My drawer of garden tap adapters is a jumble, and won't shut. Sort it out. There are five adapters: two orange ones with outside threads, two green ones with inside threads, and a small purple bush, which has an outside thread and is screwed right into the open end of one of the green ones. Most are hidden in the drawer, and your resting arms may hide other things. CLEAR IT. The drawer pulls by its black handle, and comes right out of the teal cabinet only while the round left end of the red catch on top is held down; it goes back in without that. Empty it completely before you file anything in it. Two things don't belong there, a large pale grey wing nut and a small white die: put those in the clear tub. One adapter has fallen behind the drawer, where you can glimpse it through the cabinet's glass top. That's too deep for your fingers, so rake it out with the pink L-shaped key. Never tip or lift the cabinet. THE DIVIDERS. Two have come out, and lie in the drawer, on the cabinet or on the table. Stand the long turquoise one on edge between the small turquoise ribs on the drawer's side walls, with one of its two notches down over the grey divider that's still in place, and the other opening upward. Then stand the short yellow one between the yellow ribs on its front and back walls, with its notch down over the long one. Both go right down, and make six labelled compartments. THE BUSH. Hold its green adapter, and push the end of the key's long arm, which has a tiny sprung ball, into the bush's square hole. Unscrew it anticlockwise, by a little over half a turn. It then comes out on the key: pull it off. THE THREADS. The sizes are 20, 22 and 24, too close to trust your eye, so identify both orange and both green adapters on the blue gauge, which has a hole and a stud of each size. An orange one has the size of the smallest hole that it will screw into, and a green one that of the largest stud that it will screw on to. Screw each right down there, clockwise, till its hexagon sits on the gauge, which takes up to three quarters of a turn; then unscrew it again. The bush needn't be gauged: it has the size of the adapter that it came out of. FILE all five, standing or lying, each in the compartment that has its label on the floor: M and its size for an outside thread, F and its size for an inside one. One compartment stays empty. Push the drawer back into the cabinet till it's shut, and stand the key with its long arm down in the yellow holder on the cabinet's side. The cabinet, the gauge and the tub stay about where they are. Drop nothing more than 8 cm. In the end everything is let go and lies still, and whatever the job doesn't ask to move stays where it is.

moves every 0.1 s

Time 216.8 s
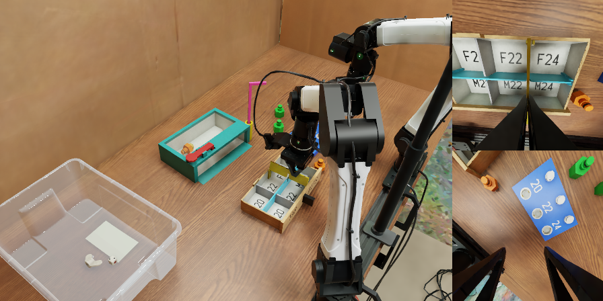C541 R591662478492600496466501594059 L547679427497600498557503582003

L500504502
L500505501
L500507500
L500507500
L500509500
